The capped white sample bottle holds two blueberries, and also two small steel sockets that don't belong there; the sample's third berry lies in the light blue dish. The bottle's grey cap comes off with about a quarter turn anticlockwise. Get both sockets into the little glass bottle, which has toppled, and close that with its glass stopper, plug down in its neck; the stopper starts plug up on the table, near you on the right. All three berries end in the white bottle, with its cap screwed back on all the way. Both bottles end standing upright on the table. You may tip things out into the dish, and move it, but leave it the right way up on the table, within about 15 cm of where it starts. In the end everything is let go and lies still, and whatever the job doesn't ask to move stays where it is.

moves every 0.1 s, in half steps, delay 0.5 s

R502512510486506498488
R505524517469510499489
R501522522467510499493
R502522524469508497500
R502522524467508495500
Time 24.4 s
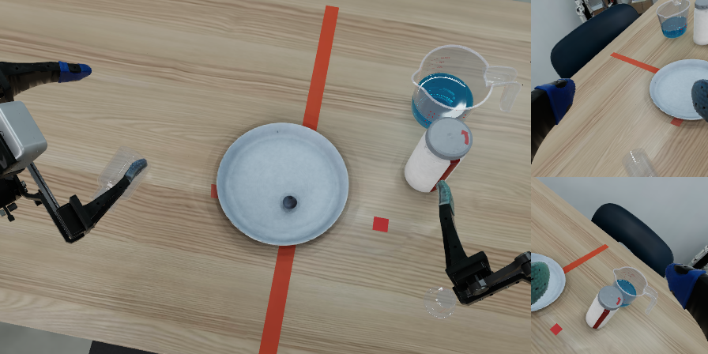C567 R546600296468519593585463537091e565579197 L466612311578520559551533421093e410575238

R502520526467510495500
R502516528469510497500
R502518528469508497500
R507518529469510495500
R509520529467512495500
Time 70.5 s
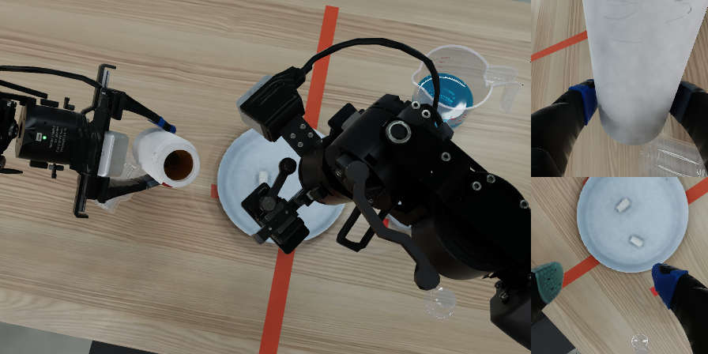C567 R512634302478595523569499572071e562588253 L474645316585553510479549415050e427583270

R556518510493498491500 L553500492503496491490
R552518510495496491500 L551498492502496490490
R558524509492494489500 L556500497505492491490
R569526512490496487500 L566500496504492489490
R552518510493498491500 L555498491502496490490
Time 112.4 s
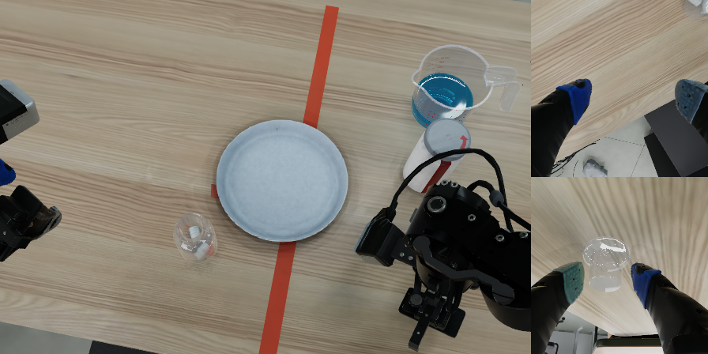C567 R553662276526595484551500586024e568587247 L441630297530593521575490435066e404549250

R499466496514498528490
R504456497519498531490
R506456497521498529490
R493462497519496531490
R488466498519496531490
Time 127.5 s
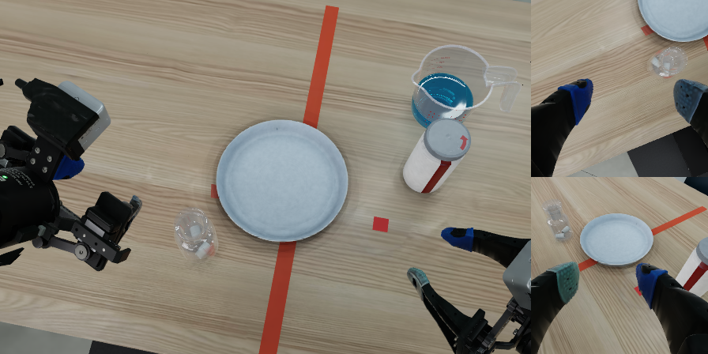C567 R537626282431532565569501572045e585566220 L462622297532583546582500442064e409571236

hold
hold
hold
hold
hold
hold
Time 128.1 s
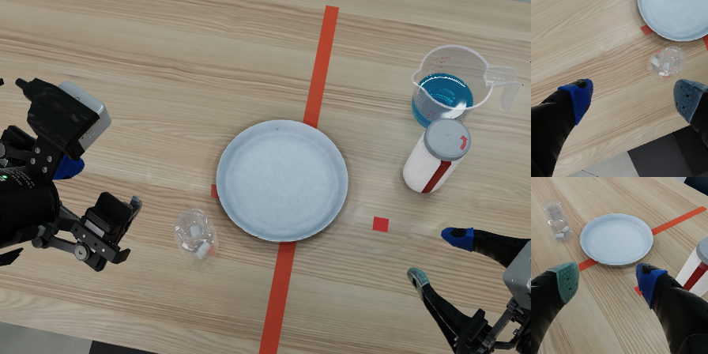C567 R537626282431532565569501572045e585566220 L462622297532583546581501442064e409571236

hold
hold
hold
hold
hold
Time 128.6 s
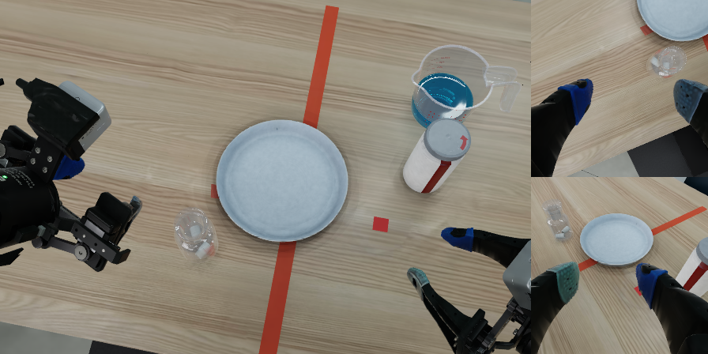C567 R537626282431532565569501572045e585566220 L462622297532583546581501442064e409571236

done
